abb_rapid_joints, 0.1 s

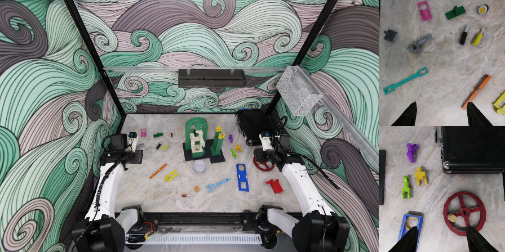R joints -7 64 49 -38 -3 -11, 302 -330 157, 61 -2 -79, 7 -99 7, 60. L joints 9 63 53 -48 6 13, 280 334 169, 55 -1 -83, -8 -100 -4, 60. Camera -126 57 887, 64 0 -76, 0 -100 0
T_ROB_R: MoveAbsJ [-6.6,64.5,49.0,-37.7,-3.3,-10.9], vmax, fine, tool0;
T_ROB_R: g_MoveTo 60.2;
T_ROB_L: MoveAbsJ [9.2,62.9,53.2,-47.7,5.9,13.2], vmax, fine, tool0;
T_ROB_L: g_MoveTo 60.4;

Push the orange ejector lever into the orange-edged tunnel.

T_ROB_R: MoveAbsJ [-8.4,61.7,54.2,-51.1,-6.3,-13.9], vmax, fine, tool0;
T_ROB_R: g_MoveTo 60.1;
T_ROB_L: MoveAbsJ [10.4,60.2,57.1,-59.1,8.4,16.0], vmax, fine, tool0;
T_ROB_L: g_MoveTo 59.7;
